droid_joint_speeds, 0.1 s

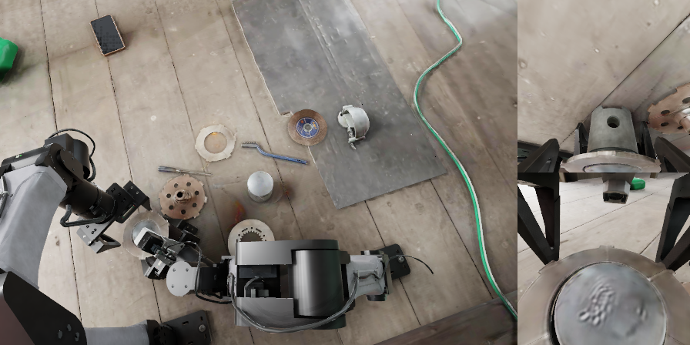R joints 73 124 44 60 30 9, 215 198 14, 72 62 -32, 66 -75 1, 86. L joints 4 101 69 -72 8 -29, 249 229 54, -24 -13 -96, 56 -83 -2, 92. Camera 88 -11 688, 29 -9 -95, -30 -95 0

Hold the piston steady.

[0.00, 0.00, 0.00, 0.00, 0.00, 0.00, 0.20, 0.00, 0.01, 0.01, 0.00, 0.00, 0.00, 0.00]
